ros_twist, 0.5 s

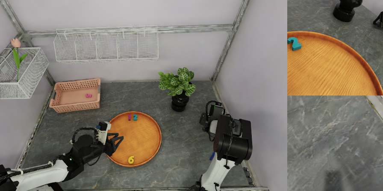R 400 -459 14, 61 -32 -73, -47 -88 0, 76. L 249 56 137, 63 -71 -31, -64 -70 32, 36. Camera -121 -68 876, 64 0 -76, -2 -100 -2

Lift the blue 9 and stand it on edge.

right_twist: {linear: {x: -0.001, y: 0.000, z: 0.000}, angular: {x: 0.00, y: 0.01, z: 0.00}}
right_gripper: {position: 0.036}
left_twist: {linear: {x: -0.001, y: 0.001, z: -0.001}, angular: {x: 0.00, y: -0.01, z: 0.00}}
left_gripper: {position: 0.035}
